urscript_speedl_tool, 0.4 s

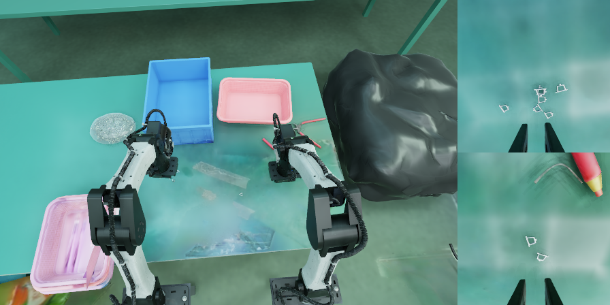R 167 864 318, -1 100 -1, 99 1 10, 18. L -241 861 337, 1 100 1, 100 -1 -6, 17. Camera 899, -2 90 44, 100 2 0

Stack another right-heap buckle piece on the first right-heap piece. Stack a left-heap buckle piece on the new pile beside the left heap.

speedl(in_tool([0.001, 0.001, 0.011, -0.02, 0.01, 0.04]), a=5) # right
rq_move(206) # right
speedl(in_tool([-0.008, 0.014, 0.036, 0.01, -0.04, -0.33]), a=5) # left
rq_move(212) # left
